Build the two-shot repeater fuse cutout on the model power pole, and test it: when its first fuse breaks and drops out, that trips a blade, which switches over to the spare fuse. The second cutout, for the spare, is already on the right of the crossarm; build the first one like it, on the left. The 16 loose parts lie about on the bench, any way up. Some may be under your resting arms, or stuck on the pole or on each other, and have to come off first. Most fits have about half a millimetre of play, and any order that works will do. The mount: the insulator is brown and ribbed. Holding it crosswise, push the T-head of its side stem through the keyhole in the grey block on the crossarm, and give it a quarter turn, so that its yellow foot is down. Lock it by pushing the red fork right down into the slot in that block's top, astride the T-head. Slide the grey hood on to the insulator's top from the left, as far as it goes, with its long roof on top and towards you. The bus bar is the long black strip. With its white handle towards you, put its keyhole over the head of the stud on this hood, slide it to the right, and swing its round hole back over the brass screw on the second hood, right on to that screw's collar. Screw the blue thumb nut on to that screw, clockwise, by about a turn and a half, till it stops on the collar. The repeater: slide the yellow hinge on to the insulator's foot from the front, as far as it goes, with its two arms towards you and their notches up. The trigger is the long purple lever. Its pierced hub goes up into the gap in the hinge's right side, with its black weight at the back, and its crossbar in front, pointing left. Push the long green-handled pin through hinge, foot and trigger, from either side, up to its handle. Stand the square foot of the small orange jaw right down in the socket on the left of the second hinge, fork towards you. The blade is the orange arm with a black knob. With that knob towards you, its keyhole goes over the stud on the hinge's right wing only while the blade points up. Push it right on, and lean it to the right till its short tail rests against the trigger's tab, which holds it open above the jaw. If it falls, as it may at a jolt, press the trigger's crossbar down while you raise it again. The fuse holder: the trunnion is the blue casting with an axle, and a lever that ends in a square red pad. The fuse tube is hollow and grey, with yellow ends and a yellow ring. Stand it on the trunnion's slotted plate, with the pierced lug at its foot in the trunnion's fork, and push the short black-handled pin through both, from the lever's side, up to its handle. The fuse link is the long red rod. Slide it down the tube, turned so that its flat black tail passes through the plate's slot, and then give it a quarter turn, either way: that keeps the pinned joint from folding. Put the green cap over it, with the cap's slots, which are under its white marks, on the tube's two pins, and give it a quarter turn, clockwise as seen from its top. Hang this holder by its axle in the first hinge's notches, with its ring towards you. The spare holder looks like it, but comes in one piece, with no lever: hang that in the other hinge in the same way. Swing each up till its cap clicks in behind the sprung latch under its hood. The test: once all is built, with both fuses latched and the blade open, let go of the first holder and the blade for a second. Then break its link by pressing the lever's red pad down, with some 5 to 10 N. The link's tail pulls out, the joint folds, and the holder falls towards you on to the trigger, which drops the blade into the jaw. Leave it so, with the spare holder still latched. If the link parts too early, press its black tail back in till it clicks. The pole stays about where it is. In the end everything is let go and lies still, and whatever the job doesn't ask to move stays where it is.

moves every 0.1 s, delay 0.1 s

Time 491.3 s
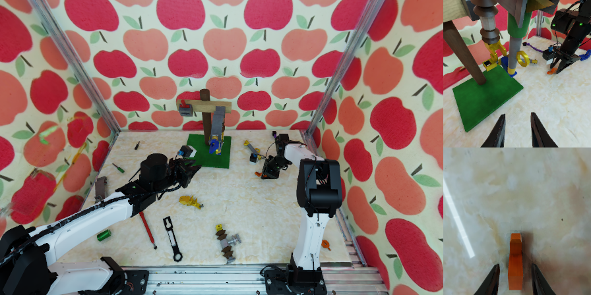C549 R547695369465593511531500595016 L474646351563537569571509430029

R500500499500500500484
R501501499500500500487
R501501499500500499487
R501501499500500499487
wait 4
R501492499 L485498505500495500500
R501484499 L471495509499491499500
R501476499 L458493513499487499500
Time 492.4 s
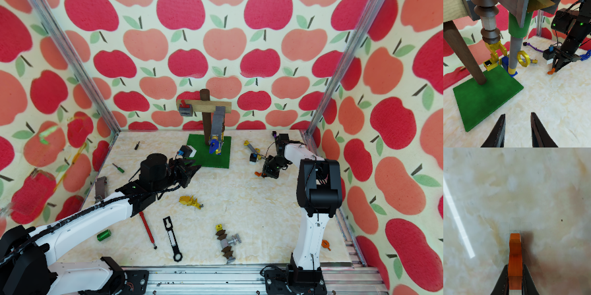C549 R547694368465593510531501595014 L472645352561537570573509432029

R501475501 L463494509499489499500
R500471500 L463495506499488499500
R498468499503499499490 L461498504497487499500
R497462499504499499490 L453499505497485499500
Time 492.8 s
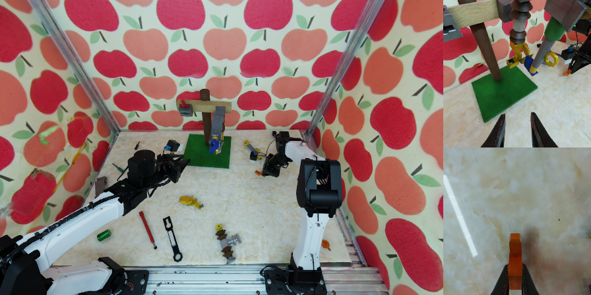C549 R547691368465593508531503595014 L460642356553535577580509441029

R498464500505499499490 L462498504497488499500
R488464497508497497490 L462499502498488499500
R478467492510494495490 L460501500497487499500
R469467489513492493490 L453500500497485499500
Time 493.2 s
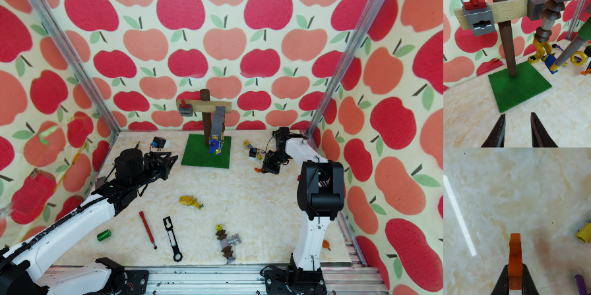C549 R543683368465593511528499596014 L448641358544535583587507451029

R477474491511494494490 L462499499498487499500
R481476492512495494490 L463500497498487499500
R482477493514496493490 L461502495497486499500
R478475489515495493490 L453502494497484498500
